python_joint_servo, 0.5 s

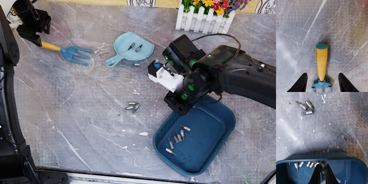R joints 44 89 63 -48 -2 -11, 232 -71 112, 18 21 -96, 82 -57 3, 9. L joints 12 141 126 -70 3 -64, 492 403 59, 11 -3 -99, 97 -23 11, 55. Camera -118 -4 726, 52 5 -85, 9 -100 -1
right.servo_j([0.775, 1.558, 1.096, -0.835, -0.038, -0.189])
right.gripper.move(0.009)
left.servo_j([0.208, 2.461, 2.206, -1.214, 0.058, -1.121])
left.gripper.move(0.055)

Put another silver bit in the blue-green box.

right.servo_j([0.598, 1.451, 0.863, -0.718, -0.102, -0.391])
right.gripper.move(0.000)
left.gripper.move(0.056)
